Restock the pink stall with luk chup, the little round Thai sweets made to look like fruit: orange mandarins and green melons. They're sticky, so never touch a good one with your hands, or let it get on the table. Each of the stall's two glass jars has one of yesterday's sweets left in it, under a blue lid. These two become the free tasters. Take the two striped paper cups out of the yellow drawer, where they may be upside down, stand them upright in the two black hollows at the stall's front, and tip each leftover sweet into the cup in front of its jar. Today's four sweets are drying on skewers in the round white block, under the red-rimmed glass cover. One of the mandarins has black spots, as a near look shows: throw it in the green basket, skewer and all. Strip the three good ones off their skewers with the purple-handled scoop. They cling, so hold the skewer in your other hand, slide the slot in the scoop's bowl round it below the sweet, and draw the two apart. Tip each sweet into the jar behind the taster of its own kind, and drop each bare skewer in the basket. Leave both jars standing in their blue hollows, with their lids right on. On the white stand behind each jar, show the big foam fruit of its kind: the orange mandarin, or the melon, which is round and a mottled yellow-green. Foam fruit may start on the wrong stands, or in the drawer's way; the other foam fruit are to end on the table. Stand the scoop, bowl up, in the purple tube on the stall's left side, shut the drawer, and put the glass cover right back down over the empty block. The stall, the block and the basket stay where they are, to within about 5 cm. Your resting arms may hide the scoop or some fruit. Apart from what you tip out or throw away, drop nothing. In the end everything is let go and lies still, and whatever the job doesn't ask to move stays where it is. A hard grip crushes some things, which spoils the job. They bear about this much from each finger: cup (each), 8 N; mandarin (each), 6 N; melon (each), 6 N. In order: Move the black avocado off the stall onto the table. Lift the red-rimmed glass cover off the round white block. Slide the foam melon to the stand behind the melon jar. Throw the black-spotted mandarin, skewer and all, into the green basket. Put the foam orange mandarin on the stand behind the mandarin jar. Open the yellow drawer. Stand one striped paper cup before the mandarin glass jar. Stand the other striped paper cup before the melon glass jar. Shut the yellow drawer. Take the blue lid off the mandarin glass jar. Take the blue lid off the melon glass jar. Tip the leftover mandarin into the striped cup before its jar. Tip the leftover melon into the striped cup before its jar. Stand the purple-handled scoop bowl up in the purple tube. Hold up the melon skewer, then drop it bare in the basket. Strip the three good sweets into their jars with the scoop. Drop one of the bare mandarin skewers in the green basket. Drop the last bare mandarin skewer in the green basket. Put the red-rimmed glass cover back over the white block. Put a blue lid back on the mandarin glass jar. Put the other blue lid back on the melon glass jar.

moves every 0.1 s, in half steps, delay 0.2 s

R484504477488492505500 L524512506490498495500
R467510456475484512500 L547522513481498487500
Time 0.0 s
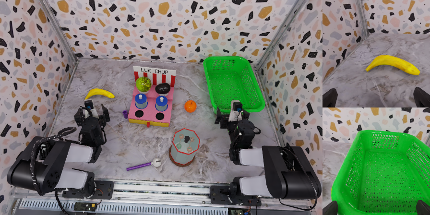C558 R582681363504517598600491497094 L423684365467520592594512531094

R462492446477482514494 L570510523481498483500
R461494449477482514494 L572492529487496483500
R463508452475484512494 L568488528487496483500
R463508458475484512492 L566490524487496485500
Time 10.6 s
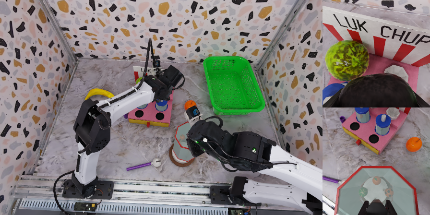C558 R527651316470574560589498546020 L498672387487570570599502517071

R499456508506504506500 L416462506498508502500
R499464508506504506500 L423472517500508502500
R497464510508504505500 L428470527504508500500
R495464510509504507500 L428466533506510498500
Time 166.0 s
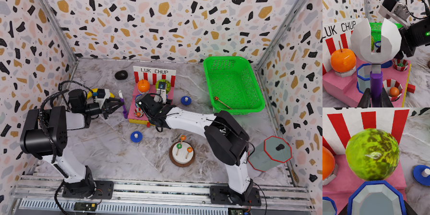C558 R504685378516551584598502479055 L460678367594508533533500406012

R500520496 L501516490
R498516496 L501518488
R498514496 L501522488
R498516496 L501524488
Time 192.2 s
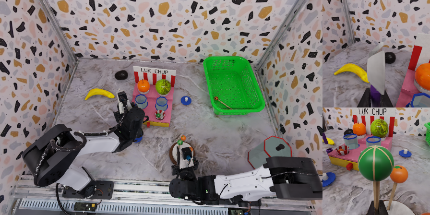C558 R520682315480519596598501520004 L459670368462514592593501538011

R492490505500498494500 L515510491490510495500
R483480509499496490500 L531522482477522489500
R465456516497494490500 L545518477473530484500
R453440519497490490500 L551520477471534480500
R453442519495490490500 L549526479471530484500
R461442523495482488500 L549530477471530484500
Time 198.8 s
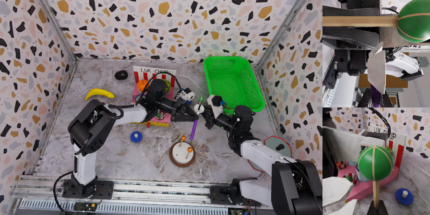C558 R542668355427517566567501574004 L538657334588503453503400500011

L499504510
L501504514
L501504516
L501502518
L501500520
L501502522
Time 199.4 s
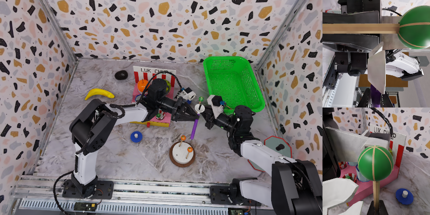C558 R542668355427517566567501574004 L539657334588503452503400499011

L501504522
L500506524
L500506526
L502504526
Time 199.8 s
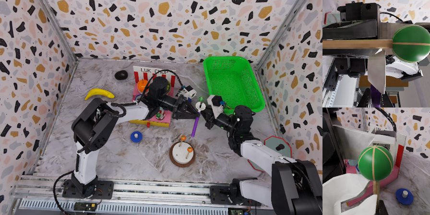C558 R542668355427517566567501574004 L540657336588503452502400499011

L502504530
R498500496 L504504532498494502500
R498498496 L504504534498492502500
R496498496 L502504532500490502500
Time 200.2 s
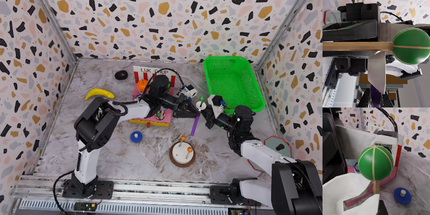C558 R543668356429517568569500572004 L540657337586502449502400499011

R494498494 L500504530500488502500
R492498495 L500504530500488502500
R494498494 L500504530498486502500
R494498494 L500502530498486502500
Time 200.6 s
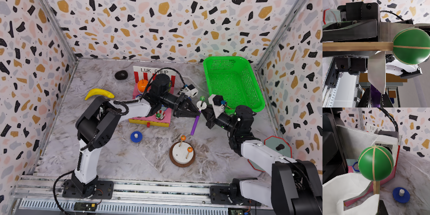C558 R543668356429517568569501572004 L540657338585502447502400499011

R494498494 L500502530498488500500
R494498494 L502502528498488500500
R494498494 L502502528500488500500
R494498496 L502502526500488500500
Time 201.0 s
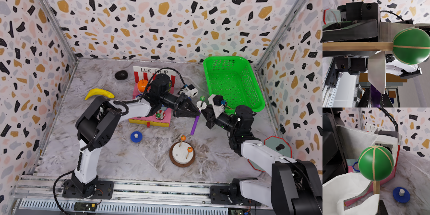C558 R543668356429517568569501572004 L540657338585502447502400499011

R494496496 L502500526500488500500
R494496496 L502500526500488500500
R494494496 L502500526500488500500
R494494494 L502500526500488500500
R494494494 L501500514500488500500
R494494494 L500500500500490500500
R494494496 L495500492500490500500
R494494494 L493500484500490500500
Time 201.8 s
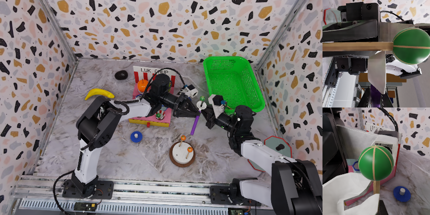C558 R543669356429518568570502572004 L540657338585502447503400500011

R494492496 L490498477500490502500
R500494502 L489486459
R513496511502510500500 L491472449504508496500
R515496515502512500500 L490470445506512494500
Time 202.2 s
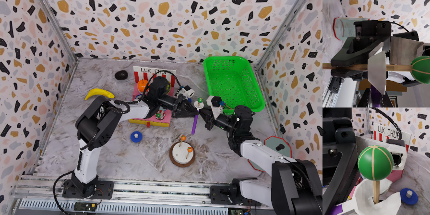C558 R541669354425518564565502576004 L540661341589504455505400502011

R517500515500512500500 L490472443506514494500
R515500513500512500500 L489474449504514494500
R511500511500510500500 L489472457504514494500
R511502509500508500500 L489474461504514494500
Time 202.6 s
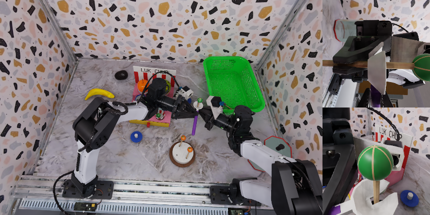C558 R540668354424517563564501577004 L539661340591504458506400502012

R509504507498508500500 L491476462504514496500
R508504505498506500500 L492476466504514496500
R508506505496506500500 L492476464504516496500
R508506503496506500500 L492476464504516496500
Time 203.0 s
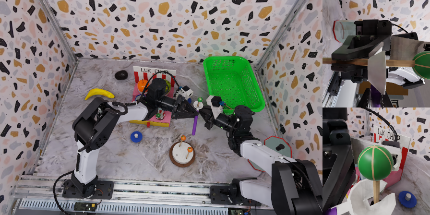C558 R540667354425516564565500576004 L539660340591504459505400501012

R508504503 L492476464504516496500
R508504503 L491476462504516496500
R506506504 L490478463504516496500
R506508504 L490478463504516496500
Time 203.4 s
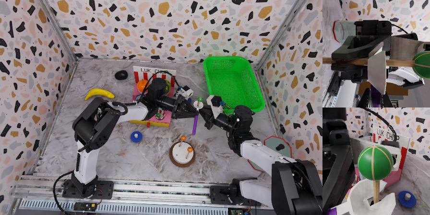C558 R540667354425516565566500576004 L540660340591504459505400501012

R506506504 L490478463504516496500
R506508504 L490478463504516496500
R506508504 L490478463504516496500
R506508504 L490478463504516496500
R506506504 L490478467504516496500
R506508504 L492478468504516496500
R506506504 L492478472504516496500
R506506502 L492478474504516496500
R504508502 L495480478504516496500
R504510500 L493482480504516494500
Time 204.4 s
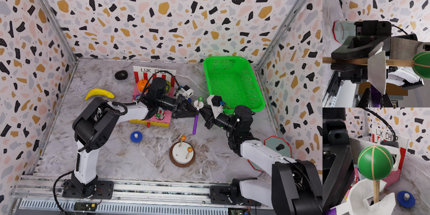C558 R541667355426516565566500575004 L540660341591504459505400502012

R502510498 L493484482506516494500
R500510496 L493484482506516494500
R498510494496496500500 L493484484504516494500
R498510494496496500500 L491484487504514496500
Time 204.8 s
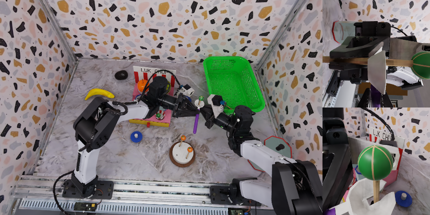C558 R542667356428516567568500573004 L541659341591504459505400502012

R495508492496494500500 L491486489504514496500
R493508492496494500500 L491486491504512496500
R493506492498494500500 L491488493504512496500
R494504494 L492490495504510496500
